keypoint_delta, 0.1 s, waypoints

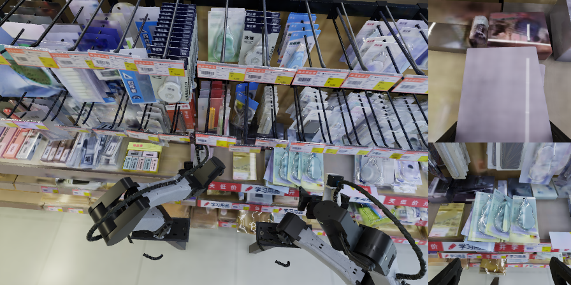R 329 709 215, 5 55 83, 100 1 -6, 93. L -43 877 381, -4 69 73, 100 1 4, 78. Camera 924, 1 88 48, 100 -1 0

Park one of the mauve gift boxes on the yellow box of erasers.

L502487498494501499505502498
